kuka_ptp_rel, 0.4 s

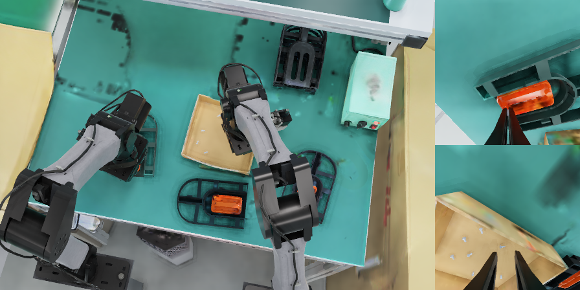R joints 25 120 88 -59 1 85, 349 -61 31, -2 0 -100, -86 -51 2, 26. L joints -13 91 52 -50 1 -88, 246 177 32, -1 -1 -100, 97 -26 -1, 3. Camera -41 -86 1262, 29 6 -96, 19 -98 0

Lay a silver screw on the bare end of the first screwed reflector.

R: PTP_REL {A1 0.03, A2 1.64, A3 -2.77, A4 4.41, A5 -0.01, A6 0.00}
R: GRIP(26.3)
L: GRIP(0.0)
